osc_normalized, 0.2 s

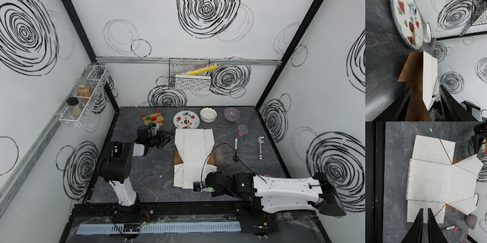R 116 -61 116, 44 36 -82, 86 8 50, 9. L 384 132 109, 44 -84 -30, 1 -33 94, 53. Camera -138 82 884, 64 -3 -77, -2 -100 2

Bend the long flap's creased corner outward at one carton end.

[-0.151, 0.055, -0.221, 0.199, -0.082, -0.310, 0.81, -0.001, 0.002, 0.003, 0.003, -0.007, 0.002, -0.15]
